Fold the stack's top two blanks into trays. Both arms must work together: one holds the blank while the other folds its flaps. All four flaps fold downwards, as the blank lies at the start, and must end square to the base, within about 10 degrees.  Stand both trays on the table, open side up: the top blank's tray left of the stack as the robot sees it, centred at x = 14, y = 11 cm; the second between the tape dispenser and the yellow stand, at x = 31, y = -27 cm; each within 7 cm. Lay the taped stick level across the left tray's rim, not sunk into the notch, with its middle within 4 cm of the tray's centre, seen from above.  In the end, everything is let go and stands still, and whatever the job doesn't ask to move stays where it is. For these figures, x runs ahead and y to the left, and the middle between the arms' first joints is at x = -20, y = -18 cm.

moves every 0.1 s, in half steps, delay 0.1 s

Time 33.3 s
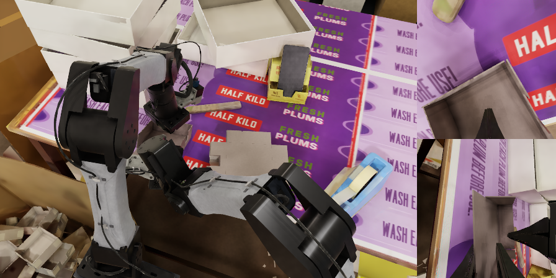C553 R467672367467556576518425563023 L475677387505600508571502430000

R517566488493506492500 L480554475489500510500
R519564487493506492500 L483548476491500510500
R519562487491506493500 L483546476491500510500
R519560487491506493500 L483548476491500510500
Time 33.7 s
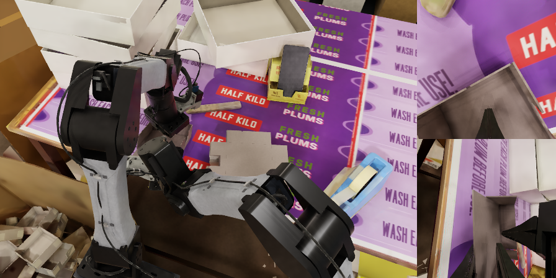C553 R467673367467556576519425563023 L474681387505600508571502430000

R517560489493506492500 L483550476489500510500
R516550490493506492500 L482548475489500510500
R511528494496504495500 L483544476491500510500
R504504499 L483538476491500510500
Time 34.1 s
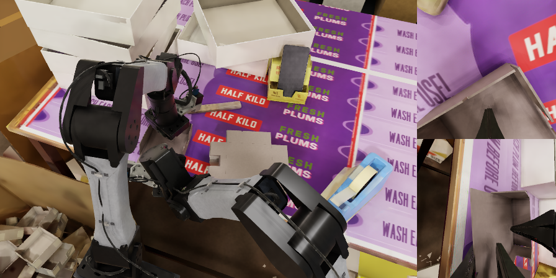C553 R469680366471559575517426565023 L474684387505600507571502430000

L483536476491500510500
L483534476491498510500
L482534475491498510500
L482532475491498510500
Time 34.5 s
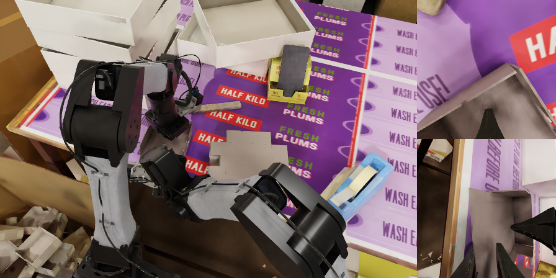C553 R470681366472559575518426565023 L474685387505600508571502430000

L482532475491500510500
L484526480493500509500
L490516489494500506500
L492514490496500506500
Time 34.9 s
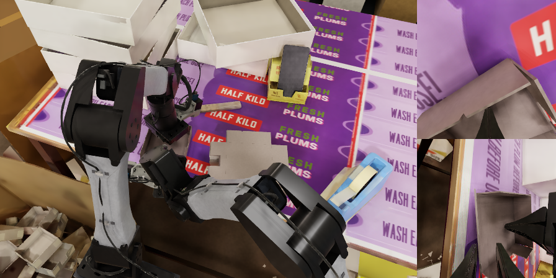C553 R470681366472560575518426565024 L474687385504600505571501430000

L493512492496500506500
L492512490496500506500
L492512490496500506500
L492514490496500506500
L492514490496500506500
L492512490496500506500
L492512490496500506500
L492514490496500506500
L492512490496500506500
L492512490496500506500
L492512490496500506500
L492514490496500506500
L492512490496500506500
L492512490496500506500
L492512490496500506500
R501492508 L492514490496500506500
R501486515 L492512490496500506500
R499478522 L492514490495500504500
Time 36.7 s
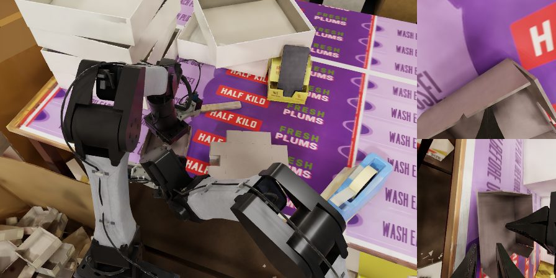C553 R470681365472561575517427566024 L474687385504600505571501430000

R495466527 L492512490496500506500
R494460530504500505500 L492512490496500506500
R496460531505500507500 L492512490496500506500
R497466527505498507500 L492514490495500504500
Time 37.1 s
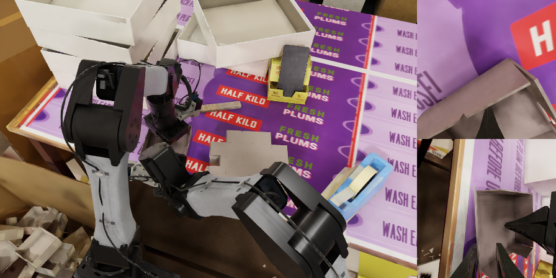C553 R470681366473562574516427567024 L474687385504600505571501430000

R496468523506498506500 L492514490496500506500
R496468523506500506500 L492512490496500506500
R495468521506500506500 L492514490496500506500
R495468521506500506500 L492512490495500504500
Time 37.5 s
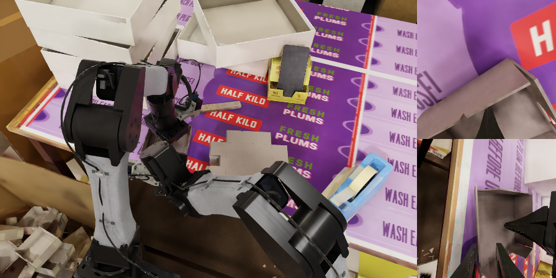C553 R471681366473562573516428567024 L474687385504600505571501430000

R495468521506500506500 L492512490496500506500
R494470519506500504500 L493512492496500506500
R494476513504500505500 L492514490496500506500
R496484506 L492512490496500506500
